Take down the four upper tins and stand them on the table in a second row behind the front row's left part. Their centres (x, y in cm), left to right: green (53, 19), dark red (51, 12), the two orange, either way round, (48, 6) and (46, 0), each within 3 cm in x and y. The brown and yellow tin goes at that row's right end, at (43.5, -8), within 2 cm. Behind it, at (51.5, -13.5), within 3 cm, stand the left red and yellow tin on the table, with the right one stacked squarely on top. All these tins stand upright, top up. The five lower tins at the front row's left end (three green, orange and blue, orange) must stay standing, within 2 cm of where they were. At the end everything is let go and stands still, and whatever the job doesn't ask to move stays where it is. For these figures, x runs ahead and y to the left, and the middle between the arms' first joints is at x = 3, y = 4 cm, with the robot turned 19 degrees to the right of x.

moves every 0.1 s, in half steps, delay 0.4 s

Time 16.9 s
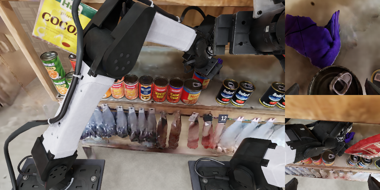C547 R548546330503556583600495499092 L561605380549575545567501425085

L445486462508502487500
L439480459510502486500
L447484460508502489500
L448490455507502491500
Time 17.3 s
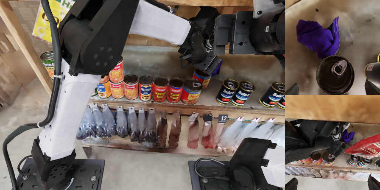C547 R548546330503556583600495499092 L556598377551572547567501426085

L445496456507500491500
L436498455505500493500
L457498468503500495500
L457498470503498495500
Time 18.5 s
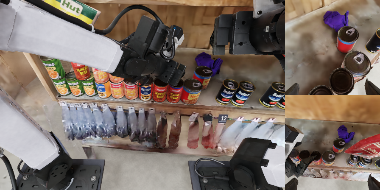C547 R548546330503556583600495499092 L524588360557555561572501431085

R487522506505502503500 L447510472500494498500
R483532509507504505500 L432508466502492498500
R493520507507506505500 L456506475
R493520509509506503500 L456508475500496498500
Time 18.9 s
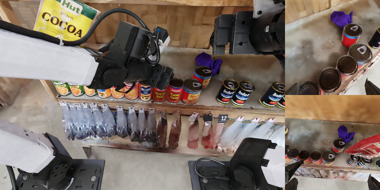C547 R548546330503556583600495499092 L514586355556551565575501434085

R488522516512506502500 L447514472498494500500
R482532517514506500500 L434512466500494498500
R492522511510506498500 L460506476
R492522515510506496500 L460508476500498500500
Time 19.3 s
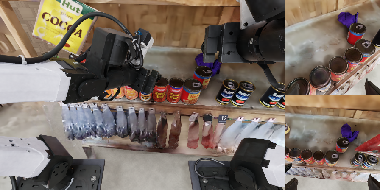C547 R545551331502555583600497500092 L503583351554547570579501439085

R487524522512506498500 L451510473498500502500
R485534521511504494500 L447510470498500500500
R486538525511504492500 L449498472502502498500
R485538531513504492500 L449498472502504498500
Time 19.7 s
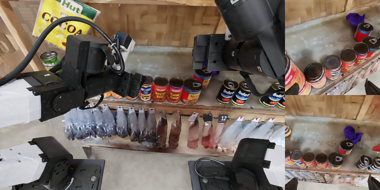C547 R541555334502551586600498499092 L491582347549544575583501445085

R492532526509504491500 L466504477500508500500
R490536528508502489500 L475486480502510500500
R485534535513502490500 L475474480504512499500
R494530525508502489500 L490470485506512499500
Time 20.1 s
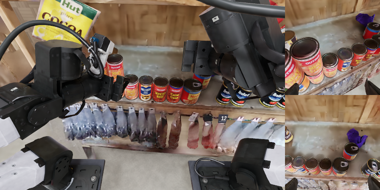C547 R537560338501545589600501498092 L478580343543541580588501452085

R497532523506502485500 L492460489508516499500
R492528530509502491500 L484464486506516499500
R489528534511502490500 L468468489504512501500
R489532532508502489500 L472466488504516501500
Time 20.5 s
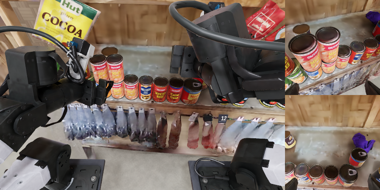C547 R532565343501539592600501499092 L467580340537541583591502458085

R491532532506502487500 L470462490504520501500
R491530534504502489500 L467460493504522501500
R491524534504502489500 L463456498506524501500
R489524532504500489500 L460450502513526504500
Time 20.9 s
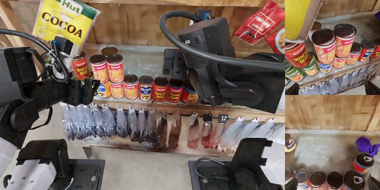C547 R529568347500534594600502499092 L459580339532542585593502464085

R492522524503498491500 L469448509519526505500
R488512526503498493500 L462448514522524509500
R483502531506498497500 L450448514520520509500
R478494538506498499500 L431448515515514508500
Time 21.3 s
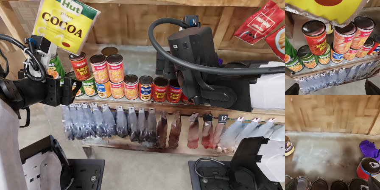C547 R525572354502529596600499498092 L445579336526549583596499471085

R482492527 L450456516518514509500
R479488532506496499500 L452460518518514509500
R475480536509496503500 L454466515515510506500
R476484538508496501500 L448466516514508502500
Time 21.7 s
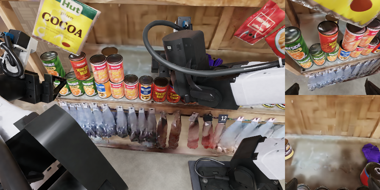C547 R523574358502527596600498498092 L437576335527550582595498470085

R477488534506496499500 L454472515512506500500
R482484525 L468474515512506502500
R481482523 L472476516512506500500
R482478525507498503500 L474476516512506496500
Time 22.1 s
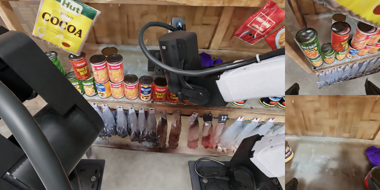C547 R520576363502525597600498498092 L427573335526551582595501469085

R482478525507498503500 L472478516511504494500
R486480525506498501500 L474480516511504494500
R485480523507498503500 L476478516512504496500
R485480523507498503500 L476478516512504496500
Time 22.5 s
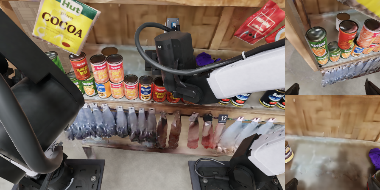C547 R518577366502525597600496499092 L423572335526551582595502469085

R483480523 L476478516511502494500
R487480520 L482480515511502494500
R490478516 L486480516511504494500
R492478513 L490480516512504496500
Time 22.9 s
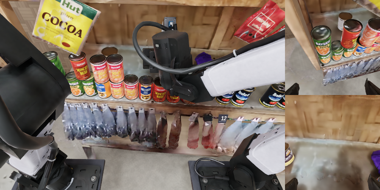C547 R516577368501523597600496500092 L419572335526552582595501469085

R492478511 L491480518512504496500
R492478511 L490482516512504496500
R492478511 L492482515511504494500
R495484509 L494484513510502496500
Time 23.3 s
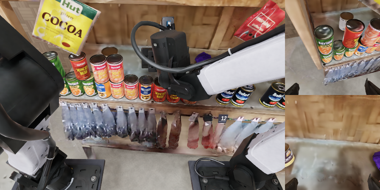C547 R516577369501523597600496500092 L417572335526552582595500470085

R497492505 L498488510508502497500
L499492506
L501498504
hold
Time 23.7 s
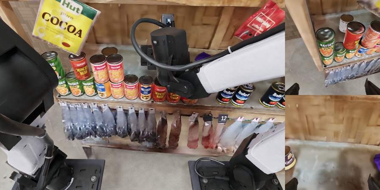C547 R515576370501522598600497500092 L416571336527550582595500469085

hold
hold
R491500518
R481500535504500499500
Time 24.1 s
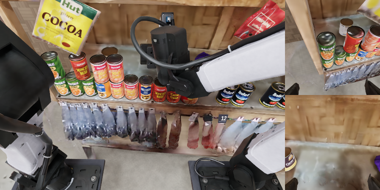C547 R515575371500521598600497500092 L416569337528547584595500469085

R468500554
R459504563504498497500
R462502555
R460500553504498497500
R454498556506500497500
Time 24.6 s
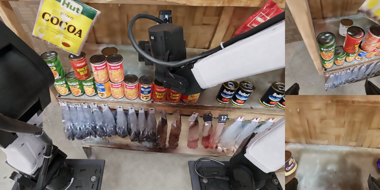C547 R513574375501519598600498499092 L416569337528547584595500469085

R449498563
R466504544
R461502538502500498500
R450502540
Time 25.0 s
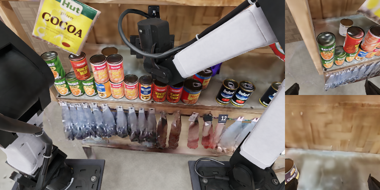C547 R505574385500516599600498500092 L416569337528547584595500469085

R436506546501502496500
R448510532
R448512528499504494500
R440510532499506496500
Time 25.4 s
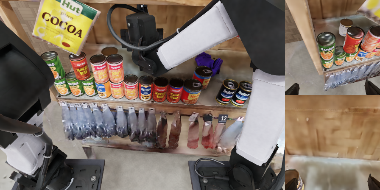C547 R497573394500513599600499500092 L416569337528547584595499469085

R431512539497508496500
R451516524497506494500
R451518522495508497500
R443518525495510497500
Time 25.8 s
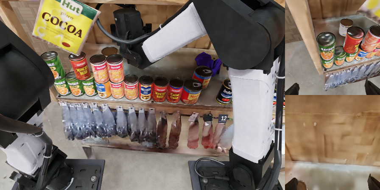C547 R488572403500512599600499500092 L416569337528547584595500469085

R439518524496510499500
R438530520492508499500
R440534519488508500500
R449536520486506504500
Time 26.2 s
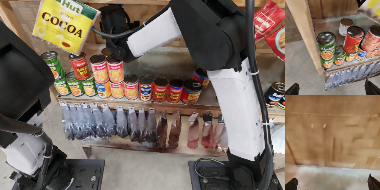C547 R478573410502513599600497498092 L416569337528547584595500469085

R456538515487506506500
R472542515485504506500
R482548517483504507500
R485552510479500505500
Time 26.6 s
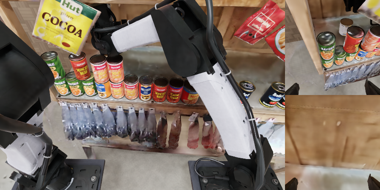C547 R468577415504518598600494497092 L416569337528547584595500469085

R481554505475496506500
R484556500471492509500
R488554500469492511500
R492544501477496510500
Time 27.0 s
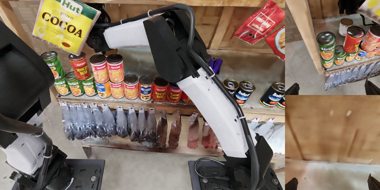C547 R463582418506527596600493496092 L416569337528547584595500469085

R493540497479496509500
R494540489477494506500
R496540486476494504500
R496536490479494505500
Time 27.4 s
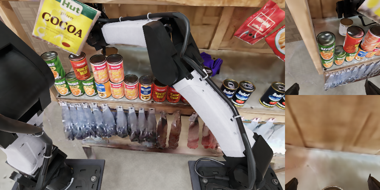C547 R462589418502542591600493501092 L416569337528547584595499469085

R498534490481496505500
R500534490480496503500
R500534488480494503500
R500532488484496502500
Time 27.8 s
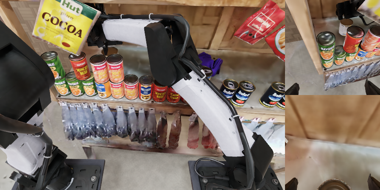C547 R461592417498552586600494505092 L416569337528547584595499469085

R501528492488498502500
R501522494492500501500
R501518496
R503518495
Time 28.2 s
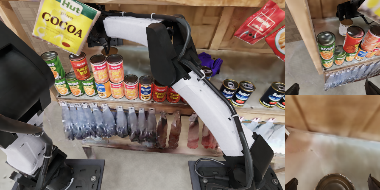C547 R461594416495559581600496509092 L416569337528547584595499469085

R506518497
R506518497
R506516497
R504514497
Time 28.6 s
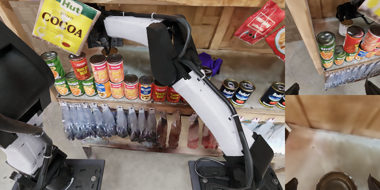C547 R461595415493561579599498511092 L416569337528547584595499469085

R502508500
R502504500
hold
hold
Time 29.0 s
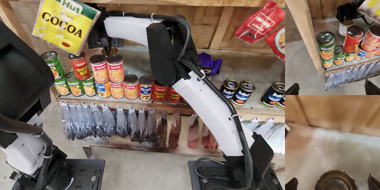C547 R461597415493562578599498510092 L416569337528547584595499469085

hold
R506510497496498499500
R509520493490496498500
R512510484486492498500
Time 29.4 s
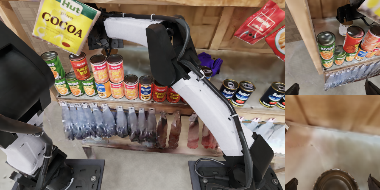C547 R461598415494562578599498510092 L416569337528547584595499469085

R511494480488490502500
R503508481492492503500
R498510484494494503500
R493498491501494504500
R491484495503496506500
R495494495
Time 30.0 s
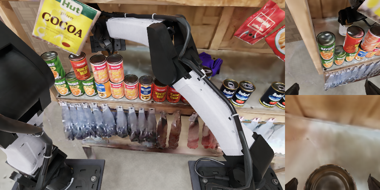C547 R463601414494567574599497511092 L416569337528547584595499469085

R495496495
R495502495500496500500
R497504494
R495504495
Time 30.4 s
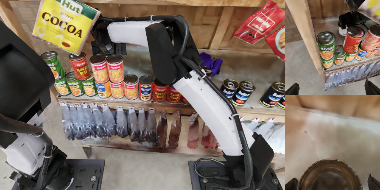C547 R463607412493570571599497513092 L416569337528547584595499469085

R495510495
R495516495
R497520494
R499522492
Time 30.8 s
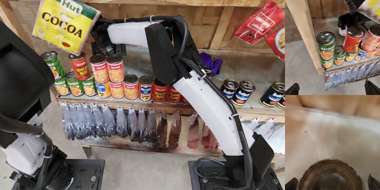C547 R463608413492569572599498513092 L416569337528547584595499469085

R499520492
R499520492
R499518492
R498520490
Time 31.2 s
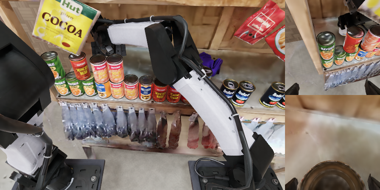C547 R463608413491568572599499513092 L416569337528547584595499469085

R499516492
R497506494
R495498497
R498498498
hold
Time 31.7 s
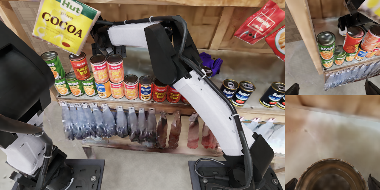C547 R463610412492569572599498514092 L416569337528547584595499469085

hold
R500496498
R500496500
R500494500
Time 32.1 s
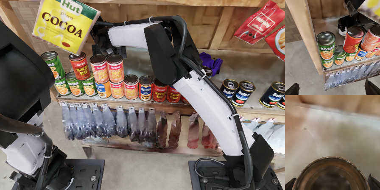C547 R463611412491569571599498514092 L416569337528547584595499469085

R498492500
R498492500
R493442509509500509470
R486392516517500516470
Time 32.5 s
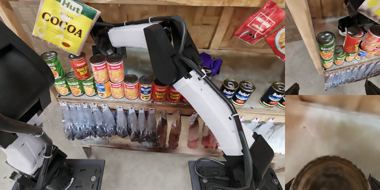C547 R463611412492570571599497515092 L416569337528547584595499469085

R486358516519500517486
R484324517523502521488
R483324519525502520488
R484330525528504522488
